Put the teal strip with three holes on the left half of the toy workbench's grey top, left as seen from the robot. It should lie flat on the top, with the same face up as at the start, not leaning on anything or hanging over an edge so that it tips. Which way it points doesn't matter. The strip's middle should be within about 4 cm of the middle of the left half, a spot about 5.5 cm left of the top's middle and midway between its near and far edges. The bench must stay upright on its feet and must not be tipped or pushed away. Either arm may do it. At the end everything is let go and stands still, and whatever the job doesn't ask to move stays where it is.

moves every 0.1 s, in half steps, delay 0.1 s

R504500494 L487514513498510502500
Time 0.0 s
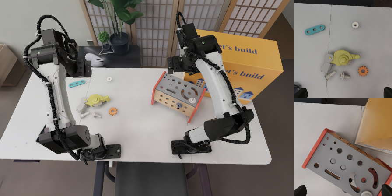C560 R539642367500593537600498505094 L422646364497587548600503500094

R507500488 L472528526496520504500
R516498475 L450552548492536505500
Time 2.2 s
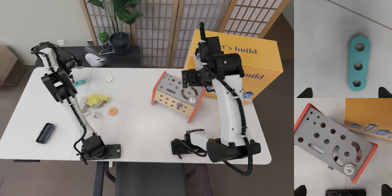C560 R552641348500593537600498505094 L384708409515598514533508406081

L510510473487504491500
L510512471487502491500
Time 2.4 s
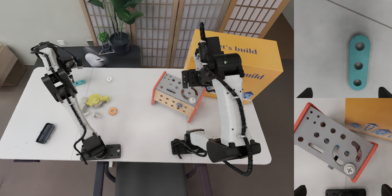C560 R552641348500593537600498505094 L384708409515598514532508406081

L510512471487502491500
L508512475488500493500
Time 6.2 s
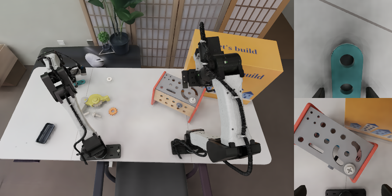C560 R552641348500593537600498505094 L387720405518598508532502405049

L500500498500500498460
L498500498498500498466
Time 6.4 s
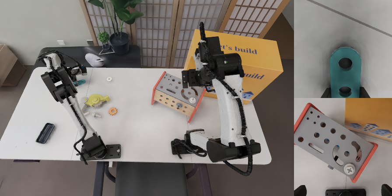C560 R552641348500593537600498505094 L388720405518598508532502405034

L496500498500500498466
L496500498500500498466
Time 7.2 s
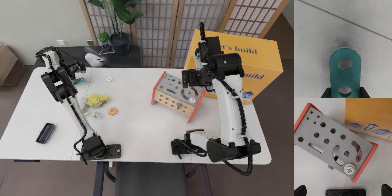C560 R552641348500593537600498505094 L388713405518598508532502405034

L531420488
L541424489
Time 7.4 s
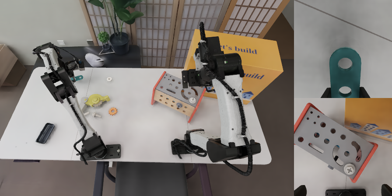C560 R552641348500593537600498505094 L388708404518598507532501405034

L535442495
L520444502506498502490
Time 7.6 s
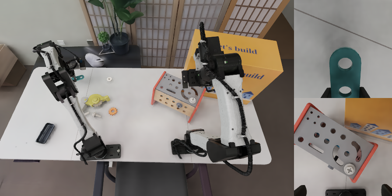C560 R552641348500593537600498505094 L391706403520598504531498405034

L506450504508498505490
L500456506510498505490
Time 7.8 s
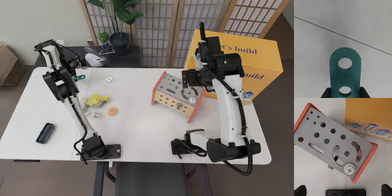C560 R552641348500593537600498505094 L393705403521598503531496405034

L497456508512498505490
L497458510512498505490
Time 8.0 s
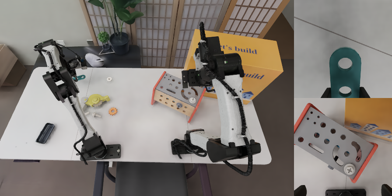C560 R552641348500593537600498505094 L393705402521598503531496405034

L497462508510498505490
L497474508508500503490
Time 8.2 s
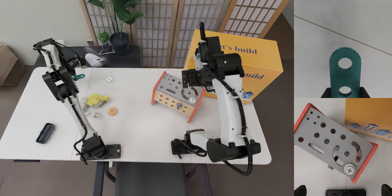C560 R552641348500593537600498505094 L393702403520598505532498405034

L500490504
hold
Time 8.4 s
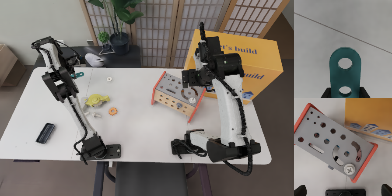C560 R552641348500593537600498505094 L393699403518598507532501405034

L502504500
L502504500
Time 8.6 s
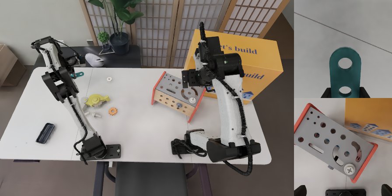C560 R552641348500593537600498505094 L393699404518598508532501405034

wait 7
L520488496498498500490
L543472489498496500490
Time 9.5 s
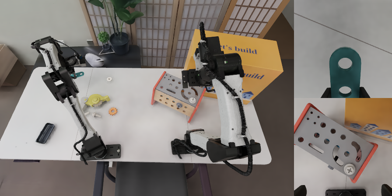C560 R552641348500593537600498505094 L393699403519598508532501405034

L581448484500492500490
L610428484504490502490
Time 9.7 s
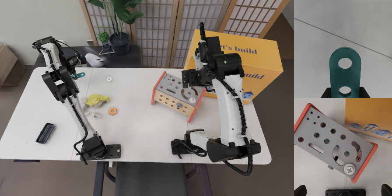C560 R552641348500593537600498505094 L397698401520598505532498405034

L623422487508486505490
L623428491508484505490
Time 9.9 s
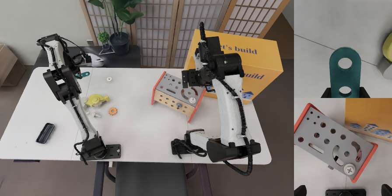C560 R552641348500593537600498505094 L407691399520598505533498405034

L621444489506480502490
L621456489504478502490
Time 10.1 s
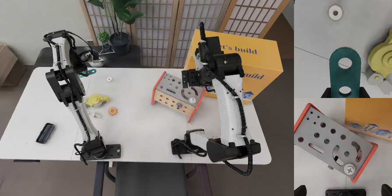C560 R552641348500593537600498505094 L419684397519598507534500406034

L623464487502476500490
L625462489502476502490
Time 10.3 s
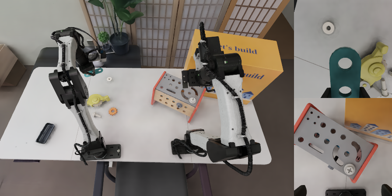C560 R552641348500593537600498505094 L430680394519598507536500407034

L625464487504474502490
L623468485504474502490
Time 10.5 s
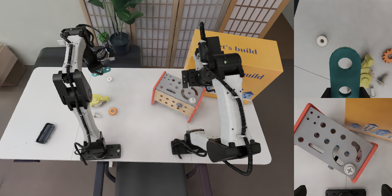C560 R552641348500593537600498505094 L441677392519598508538500408034

L624472483502474504490
L621474487504472504490
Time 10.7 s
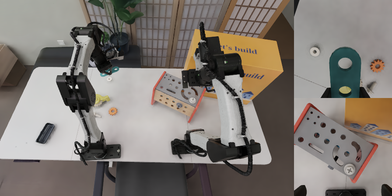C560 R552641348500593537600498505094 L453674390520598508540499409034

L621478489504472506490
L621476489504470506490
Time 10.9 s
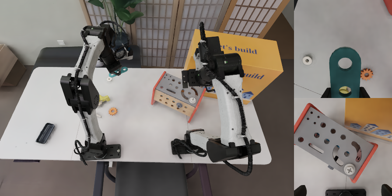C560 R552641348500593537600498505094 L465672387520598507543498410034

L623472493508470507490
L625472495508470507490
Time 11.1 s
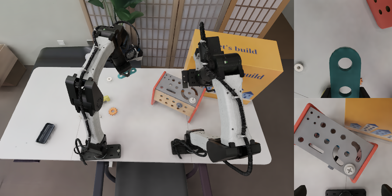C560 R552641348500593537600498505094 L476670384520598508546498411034

L625490495503470508490
L627508498499470510490
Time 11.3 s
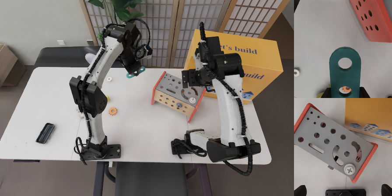C560 R552641348500593537600498505094 L488665381521597512548500412034

L627528498499470510490
L629534498503470508490
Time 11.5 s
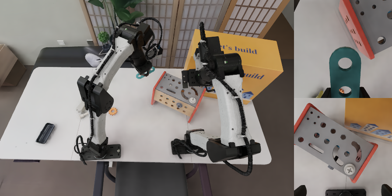C560 R552641348500593537600498505094 L500664378521597512551499414034

L618538501504472506490
L612542506506474506490
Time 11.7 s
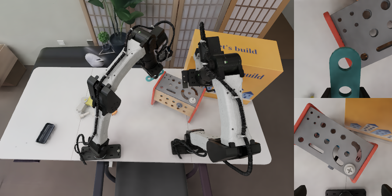C560 R552641348500593537600498505094 L511665375521597511554499416034

L589552515506476506490
L569560515503480508490
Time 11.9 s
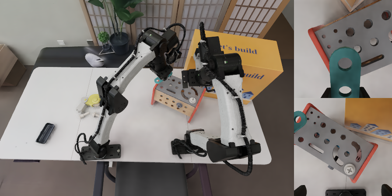C560 R552641348500593537600498505094 L520667373521597512556498417034

L545558519503484510490
L534552529503488510490
